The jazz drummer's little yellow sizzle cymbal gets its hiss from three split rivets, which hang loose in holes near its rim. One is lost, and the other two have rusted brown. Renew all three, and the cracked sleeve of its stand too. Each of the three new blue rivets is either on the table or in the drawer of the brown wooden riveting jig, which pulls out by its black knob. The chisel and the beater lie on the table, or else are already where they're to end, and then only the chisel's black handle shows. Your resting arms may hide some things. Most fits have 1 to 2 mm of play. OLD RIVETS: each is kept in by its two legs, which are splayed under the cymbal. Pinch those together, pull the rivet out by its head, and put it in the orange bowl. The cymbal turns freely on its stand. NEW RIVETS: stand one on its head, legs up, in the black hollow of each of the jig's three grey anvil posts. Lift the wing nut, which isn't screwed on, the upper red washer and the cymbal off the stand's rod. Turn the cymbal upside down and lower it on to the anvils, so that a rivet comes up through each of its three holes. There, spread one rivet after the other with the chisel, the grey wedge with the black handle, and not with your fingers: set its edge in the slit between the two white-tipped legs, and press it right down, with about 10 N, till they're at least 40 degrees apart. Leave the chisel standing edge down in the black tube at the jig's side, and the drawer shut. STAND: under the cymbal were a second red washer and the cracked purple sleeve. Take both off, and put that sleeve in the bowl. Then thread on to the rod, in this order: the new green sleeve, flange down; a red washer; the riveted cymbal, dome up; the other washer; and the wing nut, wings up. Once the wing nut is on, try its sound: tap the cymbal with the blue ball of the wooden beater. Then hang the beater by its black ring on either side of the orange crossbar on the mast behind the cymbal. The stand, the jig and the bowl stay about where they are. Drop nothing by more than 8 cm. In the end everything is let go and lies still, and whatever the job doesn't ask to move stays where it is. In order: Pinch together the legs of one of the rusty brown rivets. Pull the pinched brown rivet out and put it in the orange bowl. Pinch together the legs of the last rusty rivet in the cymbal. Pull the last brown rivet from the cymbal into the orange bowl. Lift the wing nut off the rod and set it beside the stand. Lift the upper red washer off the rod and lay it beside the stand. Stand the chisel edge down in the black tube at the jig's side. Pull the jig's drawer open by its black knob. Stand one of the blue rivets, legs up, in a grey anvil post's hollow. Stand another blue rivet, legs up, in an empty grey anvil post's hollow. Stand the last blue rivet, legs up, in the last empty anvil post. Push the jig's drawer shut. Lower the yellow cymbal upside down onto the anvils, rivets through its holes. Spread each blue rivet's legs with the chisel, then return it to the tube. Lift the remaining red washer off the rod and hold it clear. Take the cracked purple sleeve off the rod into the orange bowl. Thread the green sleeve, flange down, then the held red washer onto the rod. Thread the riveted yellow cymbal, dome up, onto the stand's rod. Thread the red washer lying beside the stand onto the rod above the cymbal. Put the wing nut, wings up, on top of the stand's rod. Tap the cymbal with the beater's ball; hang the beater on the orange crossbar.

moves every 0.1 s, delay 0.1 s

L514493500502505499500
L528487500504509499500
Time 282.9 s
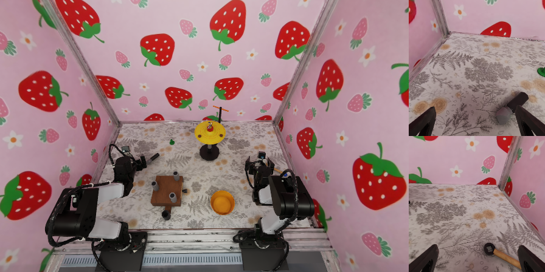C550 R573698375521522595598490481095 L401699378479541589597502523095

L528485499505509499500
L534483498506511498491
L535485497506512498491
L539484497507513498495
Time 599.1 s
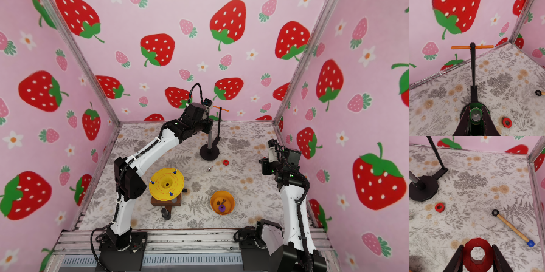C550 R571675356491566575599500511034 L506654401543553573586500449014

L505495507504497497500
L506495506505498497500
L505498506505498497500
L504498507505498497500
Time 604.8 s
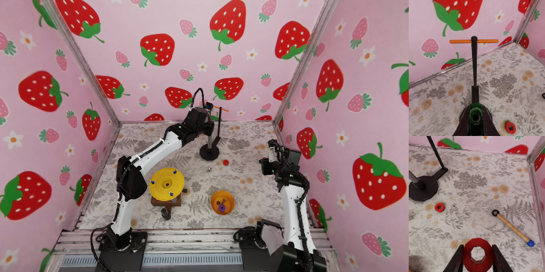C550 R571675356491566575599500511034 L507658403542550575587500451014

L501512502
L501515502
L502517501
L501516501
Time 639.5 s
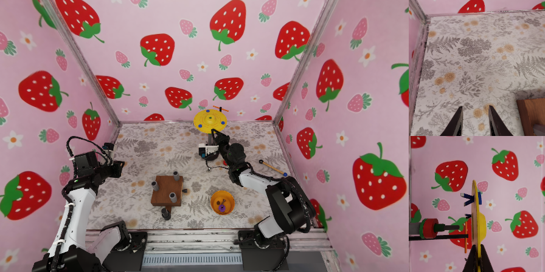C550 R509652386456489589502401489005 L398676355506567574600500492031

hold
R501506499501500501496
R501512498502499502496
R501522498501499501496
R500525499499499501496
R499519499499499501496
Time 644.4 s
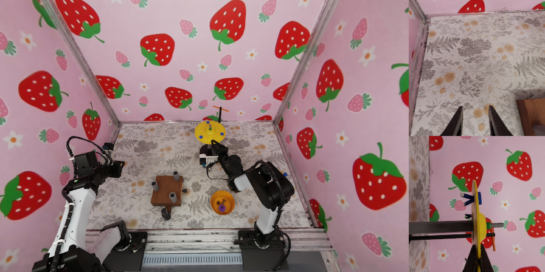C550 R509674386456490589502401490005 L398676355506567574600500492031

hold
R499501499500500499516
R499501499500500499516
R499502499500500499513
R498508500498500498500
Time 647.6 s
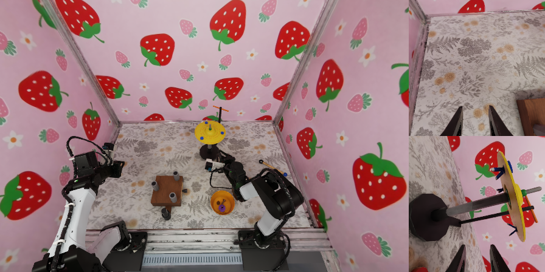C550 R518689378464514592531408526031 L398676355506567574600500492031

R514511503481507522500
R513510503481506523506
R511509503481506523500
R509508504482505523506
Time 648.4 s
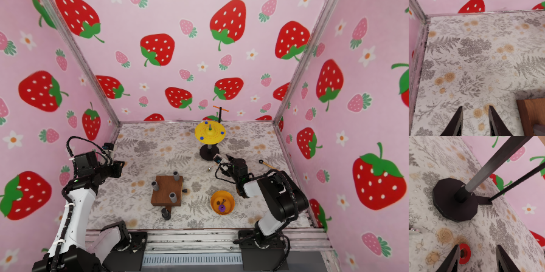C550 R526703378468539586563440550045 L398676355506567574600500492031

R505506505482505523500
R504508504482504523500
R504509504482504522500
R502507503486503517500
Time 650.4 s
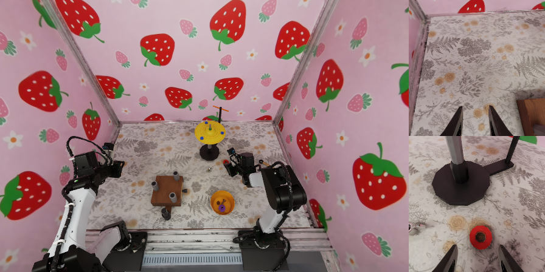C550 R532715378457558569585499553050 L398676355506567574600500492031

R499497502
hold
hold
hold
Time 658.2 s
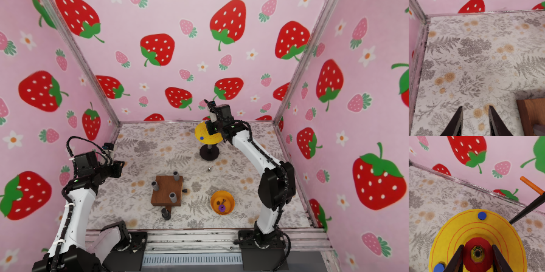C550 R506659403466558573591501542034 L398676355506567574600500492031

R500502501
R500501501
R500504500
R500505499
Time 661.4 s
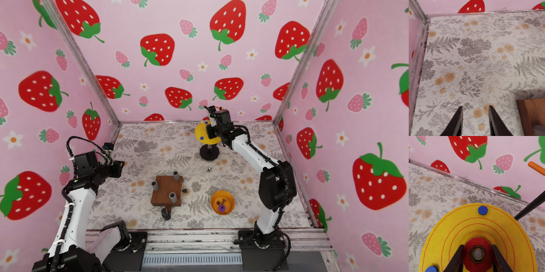C550 R506665402465558574591501542034 L398676355506567574600500492031

R500506501
R500506501498501499519
R500506501498501499519
R500506501498501499513
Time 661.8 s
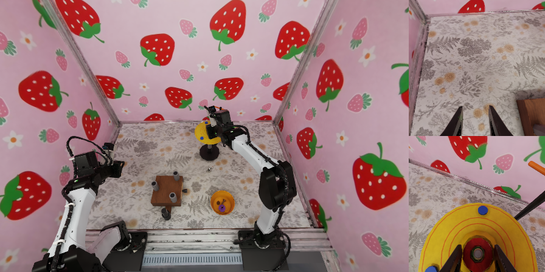C550 R506665402466558574591500542051 L398676355506567574600500492031

R500506501
R499505501
R499505501
R499505501
R499503501
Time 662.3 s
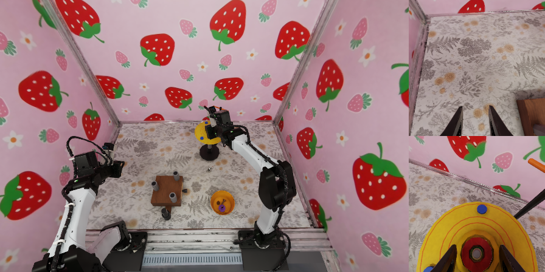C550 R506667402467559573591500541052 L398676355506567574600500492031

hold
R499496501
R499495501
R499497500
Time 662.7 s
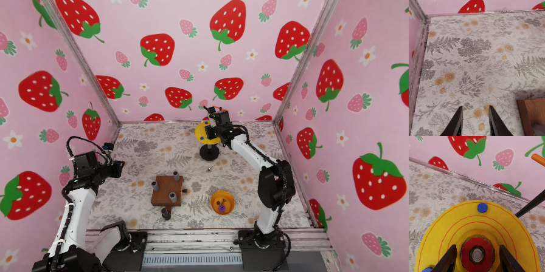C550 R506667403467559573591500541052 L398676355506567574600500492031

R500499500
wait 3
R504489491
R508477482
R512475469500504500500
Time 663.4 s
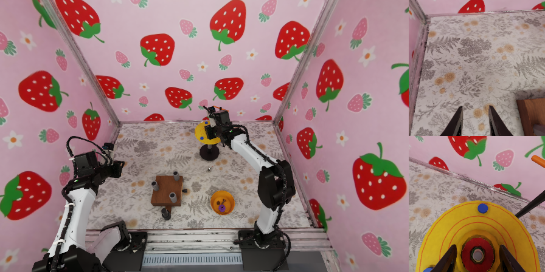C550 R506667402467560572591500541052 L398676355506567574600500492031

R514472458500509501500
R513477459501510502500
R513499459498514501500
R515519461495518500500
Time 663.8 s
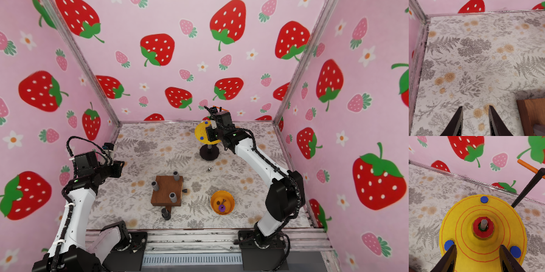C550 R508658392470559575593501536052 L398676355506567574600500492031

R514527463494519499500
R513529465495521499500
R514526469497523500500
R515525472498522500500
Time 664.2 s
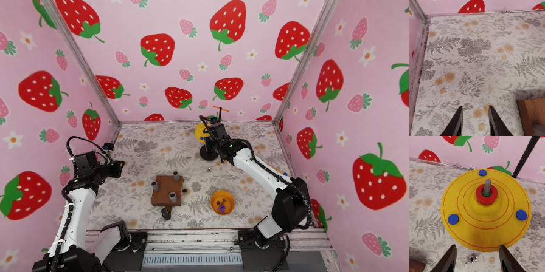C550 R508668379484564575598502520052 L398676355506567574600500492031

R514530476498522500495
R513533479498523500495
R511537479498523500500
R509543483498522500500
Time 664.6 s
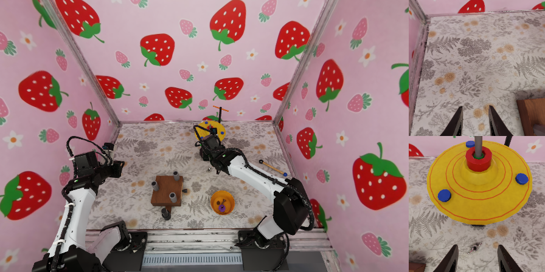C550 R508676372497566575600503502048 L398676355506567574600500492031

R508551486497521498500
R508554488497521498500
R508538492499516498500
R507536493500515499500
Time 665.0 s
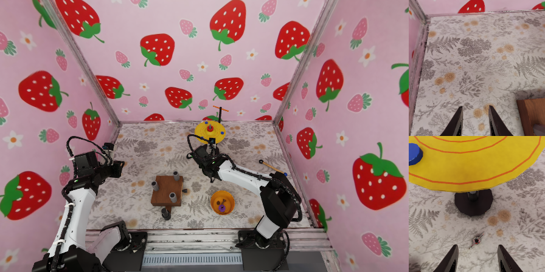C550 R507690368508569572599502487048 L398676355506567574600500492031

R506534495500515499500
R504539495500514499500
R503537495499512498500
R504528498501510499500
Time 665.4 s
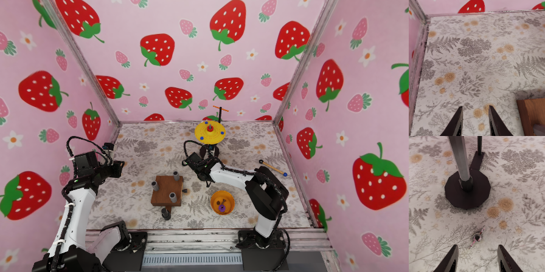C550 R506701367517571569597501475048 L398676355506567574600500492031

R504520500502509499500
R504516501502508499500
R503513501502506498500
R502510501502505498500
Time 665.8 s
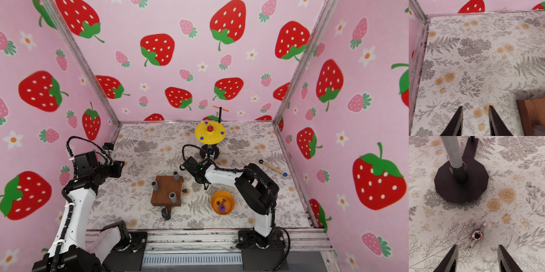C550 R505708366521572566595501468048 L398676355506567574600500492031

R502507501502504498500
R503507501502504498500
R503508501501504498500
R504508501501504497500
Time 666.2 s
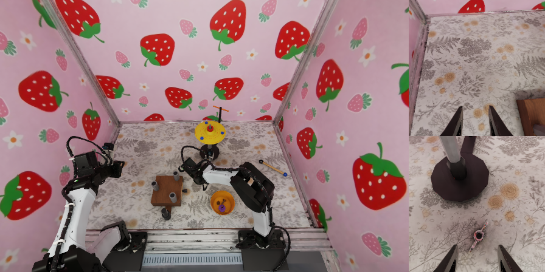C550 R504711366523572566594502465048 L398676355506567574600500492031

R504505501501503497500
R505503500501502497500
R506501499501501497500
R507500500501501496500
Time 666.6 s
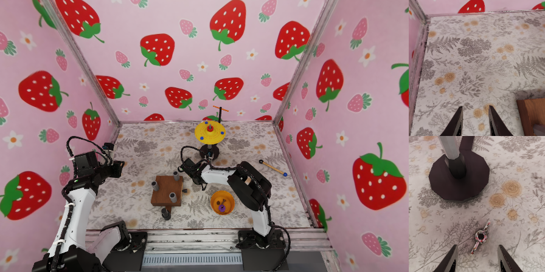C550 R504713366524572565593503463048 L398676355506567574600500492031

R507500499501501496500
R506501499501501496500
R506501499501501497500
R505502499500501497500
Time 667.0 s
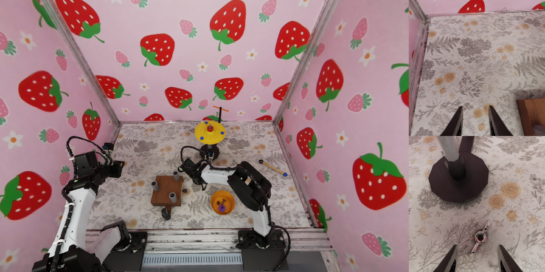C550 R504712367525571566593502463048 L398676355506567574600500492031

R505502498
R504503498
R502502498
R502502498
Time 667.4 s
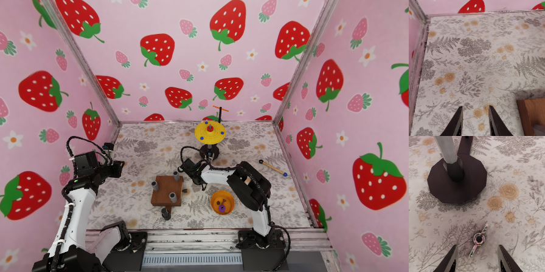C550 R505712367526570566593502462048 L398676355506567574600500492031

R502502499
R501501499
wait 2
R501508503500501500500
R501514507501502501500
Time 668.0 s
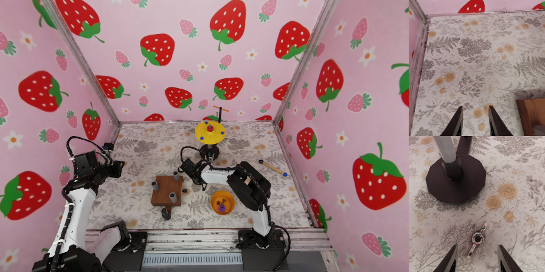C550 R505713367526570566593501462048 L398676355506567574600500492031

R501517509
R502515510501502502500
R501511510502502503500
R502508510502502503500
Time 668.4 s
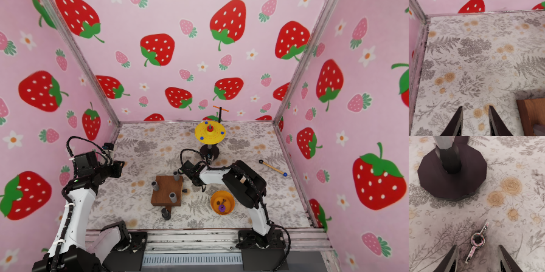C550 R505718367528571565592499462048 L398676355506567574600500492031

R501506508502501502500
R502507507
R503507506500501501500
R505508506
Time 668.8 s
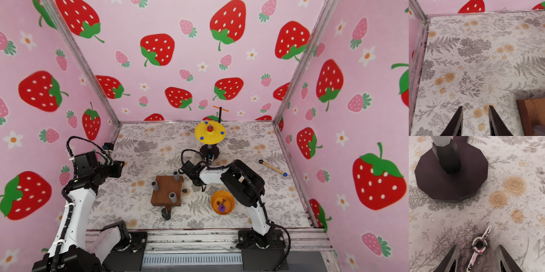C550 R505721368528570565592500461048 L398676355506567574600500492031

R505508506
R503505505
R502503504
R502502504
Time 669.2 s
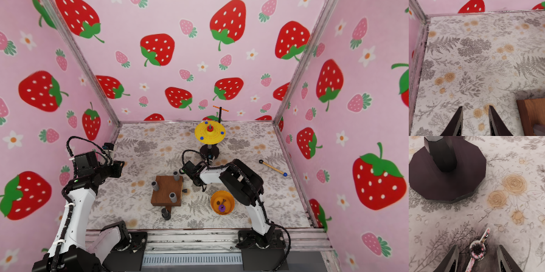C550 R506722369528571565592500460048 L398676355506567574600500492031

R502501504
R502501504500500500495
R502501503500500500495
R501501503500500500494
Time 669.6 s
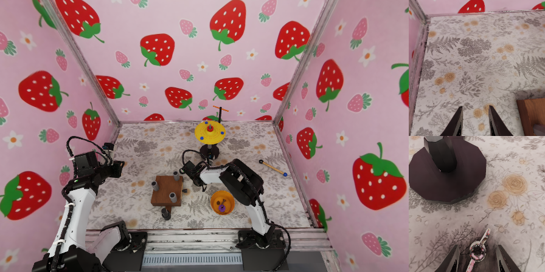C550 R506722369528570565592500460044 L398676355506567574600500492031

R500501502500500500494
R500501501500499500494
R500501500500499500494
R500500500500500500494
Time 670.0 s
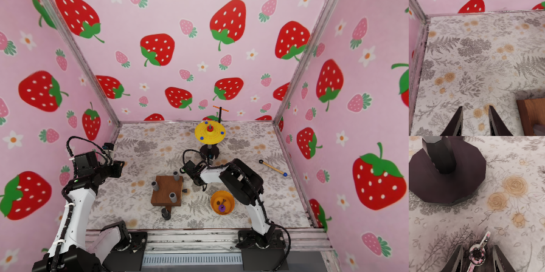C550 R506723370528570565592500460036 L398676355506567574600500492031

R499499500500500501494
R499499500500500501494
R499499500500500501494
R499499500500500501494
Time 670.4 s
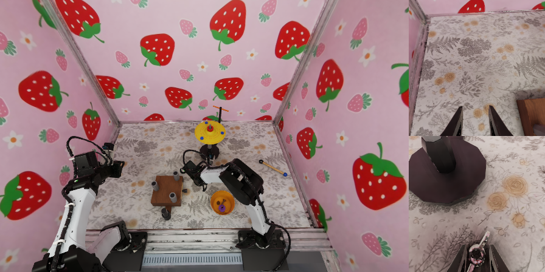C550 R507723370528570565592500460028 L398676355506567574600500492031

R499499500500500501494
R499499500500500501494
R499499500500500501494
R499499500500500500494
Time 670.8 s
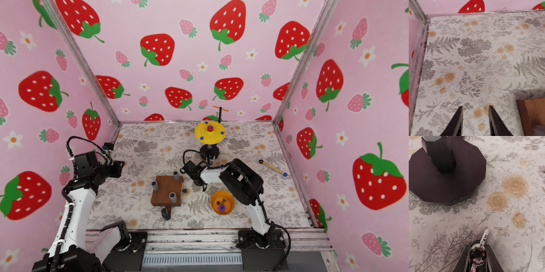C550 R506723370528570565592500460020 L398676355506567574600500492031

R499499500500500500494
R499499500500500500495
R500499500500500500495
R500499500500500500507
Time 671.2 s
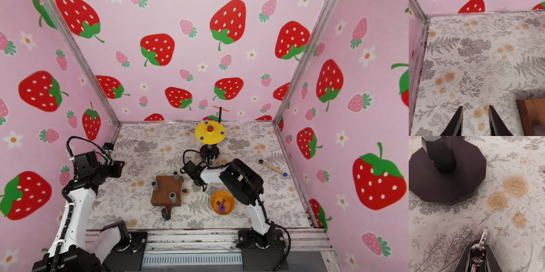C550 R506723370528570565592500460018 L398676355506567574600500492031

hold
hold
hold
R500485499500500500505
R500471499
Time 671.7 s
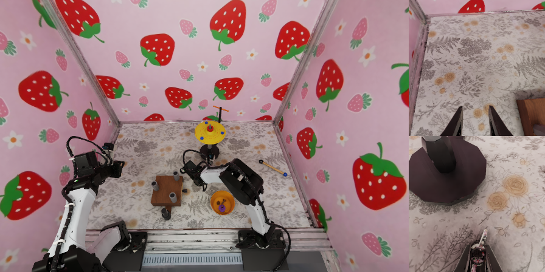C550 R506723370528570565592500460018 L398676355506567574600500492031

R502451496500499501500
R503434494502498502500
R506425493502497502500
R509425492501495500500
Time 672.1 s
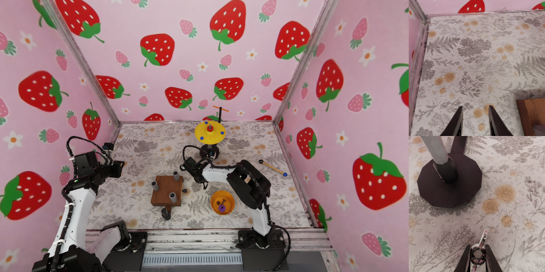C550 R507711368527571565592501461018 L398676355506567574600500492031

R511428495500492498500
R512429498499490497500
R510428508499487497500
R507427516499484497500
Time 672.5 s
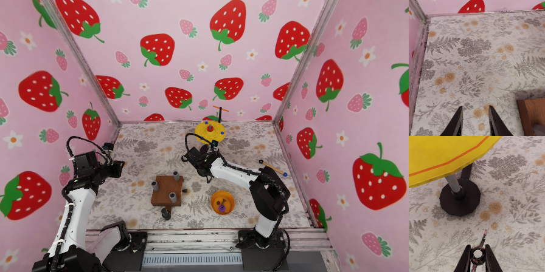C550 R510689368522570568594503467018 L398676355506567574600500492031

R503432526499481497500
R499437533499477497500
R494445541499474497500
R490451547499472497500
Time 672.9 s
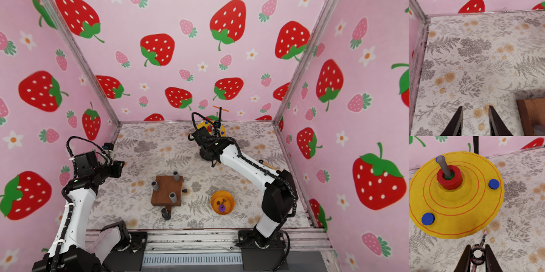C550 R512667378511570571598504481018 L398676355506567574600500492031

R484462553499470496500
R481470555498469495500
R481486541498474496500
R483496525498479497500
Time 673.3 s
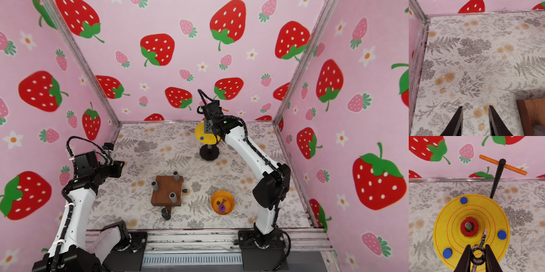C550 R510652399494569572600503505018 L398676355506567574600500492031

R487505510498484497500
R488504508499488499500
R489500511501491500500
R491500511502494501500
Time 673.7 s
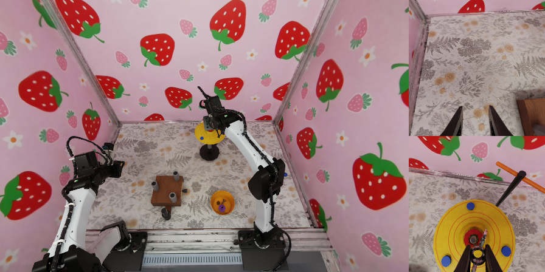C550 R508654400489572568599500517018 L398676355506567574600500492031

R493501509503496502500
R494503507503497502500
R494502507503497502500
R495498506504498502500
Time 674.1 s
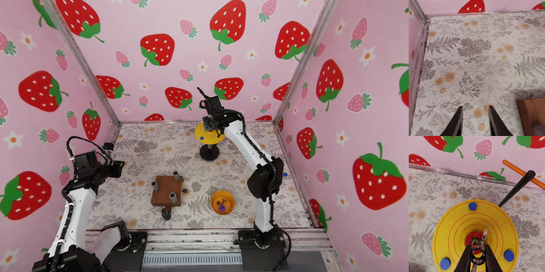C550 R508657401487573567598499519018 L398676355506567574600500492031

R495492507505498503500
R495492507504499503500
R496492506504499502500
R496492506504499502500
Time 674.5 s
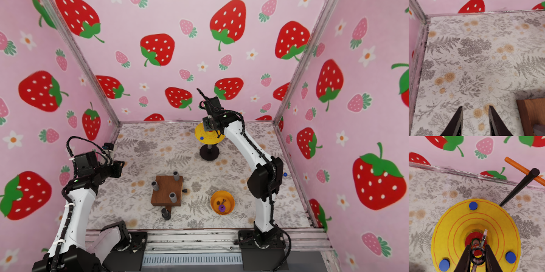C550 R507658401487573567598500520018 L398676355506567574600500492031

R496492506504499502500
R497493504503499502500
R498495503
R499497501
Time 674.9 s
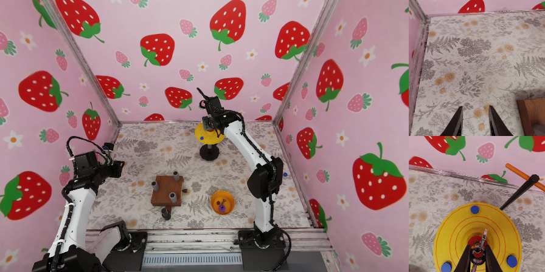C550 R506656402485571569598500521018 L398676355506567574600500492031

R500498501
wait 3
R500501500
R499503500
R499504500
R499506500
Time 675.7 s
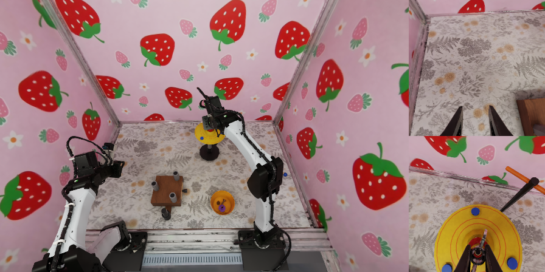C550 R506656403484570569598501521018 L398676355506567574600500492031

R500508499
R500511498
R500511498
R500510497
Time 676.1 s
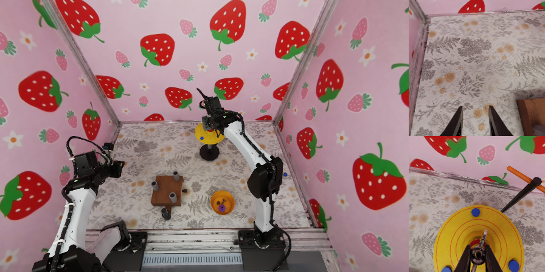C550 R506658404484570569598501521018 L398676355506567574600500492031

R501507497
R502507496
R502508495
R502508494497500498500
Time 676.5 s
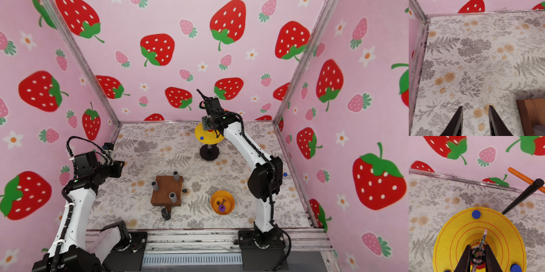C550 R505658404484569571598502521018 L398676355506567574600500492031

R502508494497500498500
R502507494497500498500
R502508494497500498500
R503507494497500498500
R502507494497500498500
R502507495497500498500
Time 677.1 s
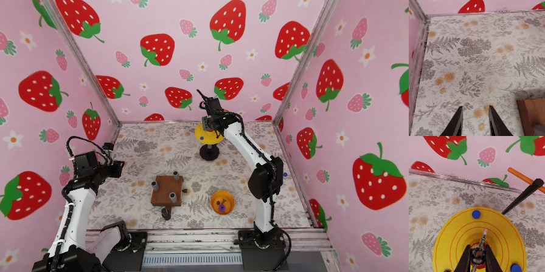C550 R506658404484569571598502521018 L398676355506567574600500492031

R502507496497500498500
R503507496497500498500
R503507496497500498500
R502507496497500498500
R502506497
R501506498
R502506498
R501505498
R502505498
R502505498
R502505498
R501505498
R500505499
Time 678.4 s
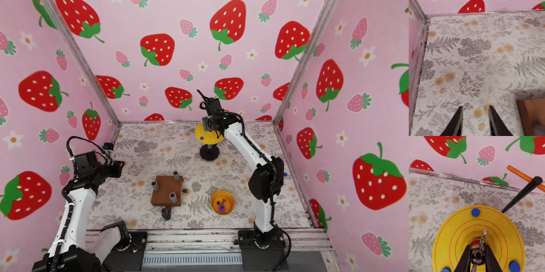C550 R506658403484569570598501521018 L398676355506567574600500492031

R500505500
R500505500
R500505500
R500504500
R501504500
R500504500
R500504500
R499504500
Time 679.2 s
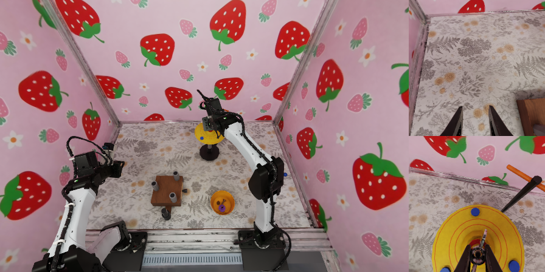C550 R506658403484570570598501521018 L398676355506567574600500492031

R498502502
R497492504504500503500
R498485504506500503500
R498483504506500504500
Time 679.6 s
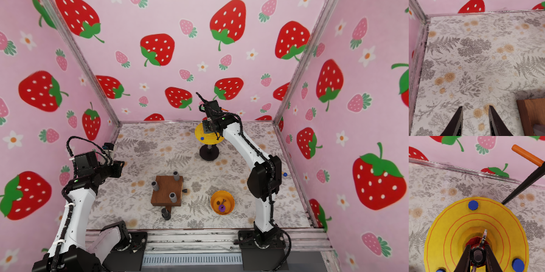C550 R507663402487574566598499521018 L398676355506567574600500492031

R498483503506500503500
R498483503505500503500
R498483503505500503500
R499484503505501503500
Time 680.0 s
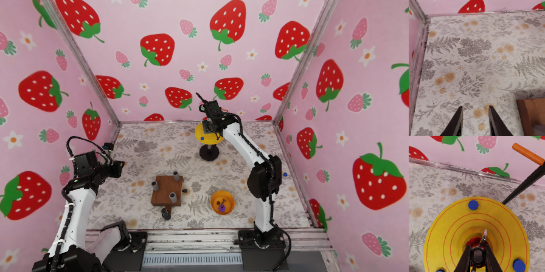C550 R507664402486574566598499521018 L398676355506567574600500492031

R498486504506500503500
R497489506507500504500
R498491506506501503500
R498496505505501502500
R499499504503501502500
